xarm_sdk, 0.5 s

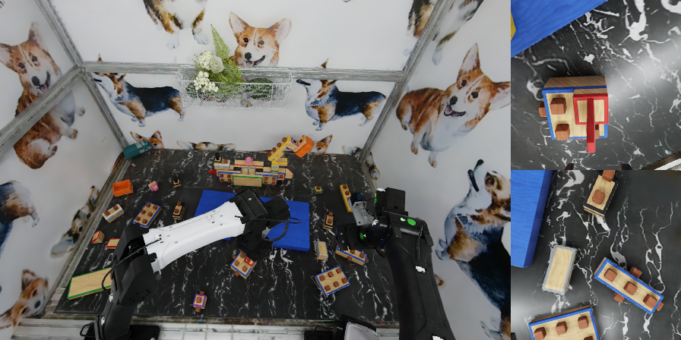R 249 -348 167, 37 5 -93, 13 -99 0, 93. L 214 -49 120, 1 -3 -100, -56 -83 2, 26. Camera -49 -51 803, 65 0 -76, 2 -100 2
right.set_servo_cartesian([248.6, -347.9, 167.2, -180.0, -21.6, 7.3])
right.set_gripper_position(850)
left.set_servo_cartesian([213.8, -48.9, 120.2, 179.1, -1.4, -34.3])
left.set_gripper_position(241)

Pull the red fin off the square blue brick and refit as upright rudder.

right.set_servo_cartesian([248.5, -347.9, 167.1, -180.0, -21.6, 7.3])
left.set_servo_cartesian([211.4, -41.8, 120.7, 180.1, -0.4, -33.0])
left.set_gripper_position(243)
